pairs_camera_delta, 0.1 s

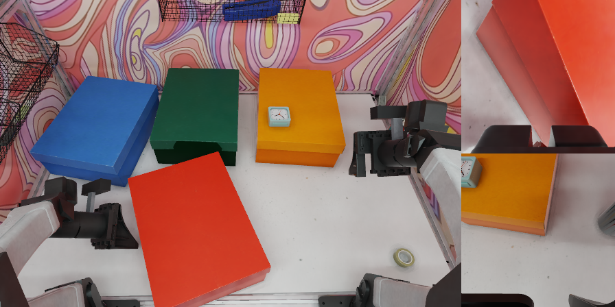R 333 45 725, -13 2 99, 99 -3 13, 74. L -237 226 721, 65 23 72, 76 -23 -61, 0. Camera 768, 1 -60 -80

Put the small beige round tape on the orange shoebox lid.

R: position x=+20 y=+34 z=-11 rotation rx=+0.6 ry=-2.3 rz=-2.3 grip=+1 | L: grip=+1
